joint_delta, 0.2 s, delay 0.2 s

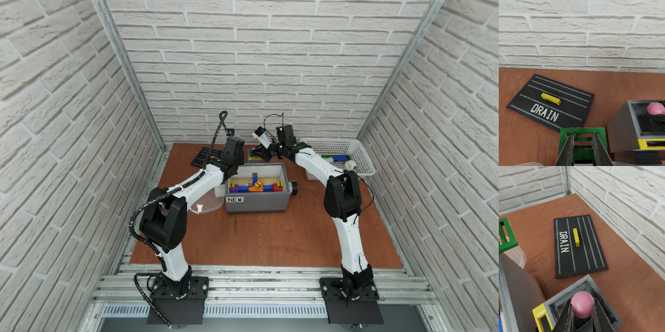R joints 25 131 116 -21 -29 -20, 533 31 196, 44 74 -51, 86 -51 0, 19. L joints -27 101 80 -12 -25 -16, 484 138 233, 87 4 -50, 4 -100 0, 17. Camera -140 71 865, 65 -1 -76, 0 -100 2

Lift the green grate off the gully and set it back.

R500500502498500500496 L500500500500500500486
